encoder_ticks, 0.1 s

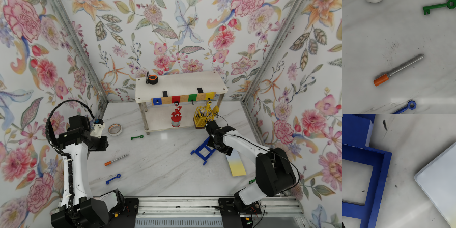R joints 22 91 59 -53 22 54, 288 -256 76, 22 -32 -92, -56 -81 15, 91. L joints 22 68 73 -74 10 21, 236 374 222, 40 -2 -92, -1 -100 1, 33. Camera -110 31 878, 64 1 -77, 0 -100 -1
2299,3080,2725,1442,2303,2665,91,2300,2818,2877,1206,2157,2284,33

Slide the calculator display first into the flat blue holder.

2218,3039,2785,1319,2167,2426,93,2300,2818,2877,1206,2157,2284,34
